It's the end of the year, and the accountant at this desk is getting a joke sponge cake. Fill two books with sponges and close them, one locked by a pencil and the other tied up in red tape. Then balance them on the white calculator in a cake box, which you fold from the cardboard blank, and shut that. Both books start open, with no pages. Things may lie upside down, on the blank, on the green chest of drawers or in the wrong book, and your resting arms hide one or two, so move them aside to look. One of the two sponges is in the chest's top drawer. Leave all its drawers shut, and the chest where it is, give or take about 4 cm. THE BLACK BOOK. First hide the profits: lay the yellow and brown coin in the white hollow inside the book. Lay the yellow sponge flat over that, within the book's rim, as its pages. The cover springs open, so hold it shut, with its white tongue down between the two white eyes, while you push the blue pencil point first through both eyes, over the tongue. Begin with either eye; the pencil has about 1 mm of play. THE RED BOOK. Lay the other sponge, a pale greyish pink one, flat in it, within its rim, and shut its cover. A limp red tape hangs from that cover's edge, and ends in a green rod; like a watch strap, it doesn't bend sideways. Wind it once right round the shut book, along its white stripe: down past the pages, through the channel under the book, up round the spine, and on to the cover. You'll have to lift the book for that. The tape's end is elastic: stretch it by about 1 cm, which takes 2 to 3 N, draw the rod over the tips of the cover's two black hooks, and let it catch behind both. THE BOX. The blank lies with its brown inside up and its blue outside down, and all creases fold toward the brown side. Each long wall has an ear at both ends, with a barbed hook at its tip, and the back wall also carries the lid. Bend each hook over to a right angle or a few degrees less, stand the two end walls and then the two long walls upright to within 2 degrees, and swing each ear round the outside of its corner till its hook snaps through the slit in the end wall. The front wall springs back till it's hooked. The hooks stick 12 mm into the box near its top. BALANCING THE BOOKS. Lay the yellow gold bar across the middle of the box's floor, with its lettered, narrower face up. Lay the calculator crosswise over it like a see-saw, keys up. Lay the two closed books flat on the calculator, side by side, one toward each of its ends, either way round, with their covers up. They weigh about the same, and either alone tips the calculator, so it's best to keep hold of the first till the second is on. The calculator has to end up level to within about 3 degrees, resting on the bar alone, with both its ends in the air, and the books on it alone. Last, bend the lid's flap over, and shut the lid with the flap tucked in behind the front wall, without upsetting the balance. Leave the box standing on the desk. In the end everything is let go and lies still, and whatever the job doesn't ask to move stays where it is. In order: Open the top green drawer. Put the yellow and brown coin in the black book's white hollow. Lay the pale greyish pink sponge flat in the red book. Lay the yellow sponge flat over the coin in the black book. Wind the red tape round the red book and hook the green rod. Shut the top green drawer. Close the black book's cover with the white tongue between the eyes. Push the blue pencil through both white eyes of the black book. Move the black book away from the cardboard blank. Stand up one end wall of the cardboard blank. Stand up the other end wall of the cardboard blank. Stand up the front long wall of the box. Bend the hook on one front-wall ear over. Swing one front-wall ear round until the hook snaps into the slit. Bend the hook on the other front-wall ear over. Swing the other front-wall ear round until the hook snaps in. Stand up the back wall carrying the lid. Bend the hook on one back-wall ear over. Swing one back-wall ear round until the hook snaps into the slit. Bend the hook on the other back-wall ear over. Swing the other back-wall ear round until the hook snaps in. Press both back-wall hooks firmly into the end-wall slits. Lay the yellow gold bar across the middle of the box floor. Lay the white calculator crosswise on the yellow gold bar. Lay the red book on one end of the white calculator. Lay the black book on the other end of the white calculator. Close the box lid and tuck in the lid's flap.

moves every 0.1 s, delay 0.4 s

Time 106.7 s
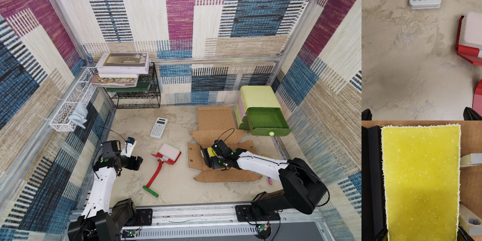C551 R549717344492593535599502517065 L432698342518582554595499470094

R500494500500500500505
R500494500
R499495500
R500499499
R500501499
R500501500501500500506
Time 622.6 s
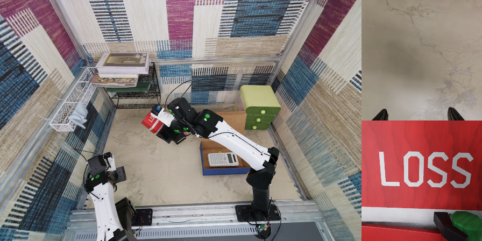C551 R479641350435567536546497589079 L414702319488590542594498533061

R575501473485524490490 L495497499
R579505472485525488490 L496497499
R583506478488526489490 L496497500
R586505485492526490490 L496497500
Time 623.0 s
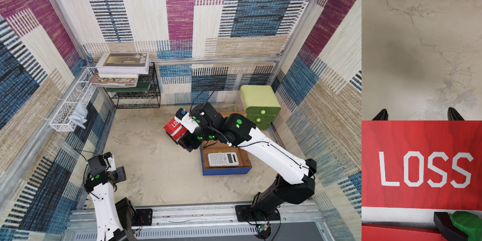C551 R503639338445576536562507579079 L414702319488590542594498533061

R570507518497525493490 L496497499
R550508546501523494490 L496497499
R528527558501523496490 L495497499
R513546556500520497490 L495497499
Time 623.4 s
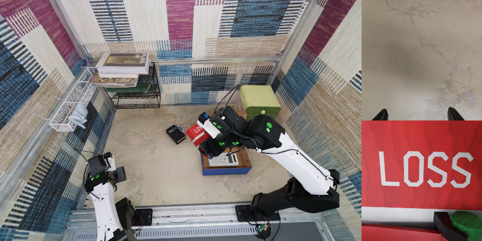C551 R526639328460585534577510563079 L414702319488590542594498533061

R502567541494519494490 L496497499
R497572532491520493490 L496497500
R494573524490521492490 L496497500
R495577519490523492490 L495497499
